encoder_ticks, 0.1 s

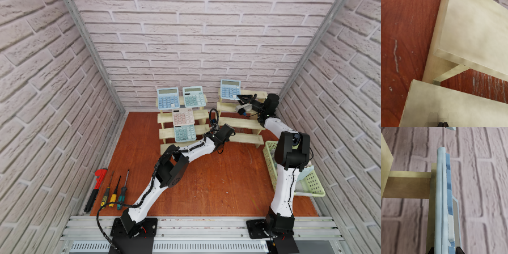R joints -10 134 107 29 -55 -90, 632 -233 246, 65 76 2, -3 0 100, 15. L joints -49 140 115 -19 -24 -53, 470 -126 79, 73 -23 -64, 7 -91 40, 0. Camera -48 60 799, 63 0 -78, 0 -100 1
1929,3578,3260,2384,1424,1019,15,1493,3637,3361,1829,1776,1445,0

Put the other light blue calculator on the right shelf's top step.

1929,3578,3260,2385,1424,1019,46,1492,3653,3355,1795,1785,1447,0
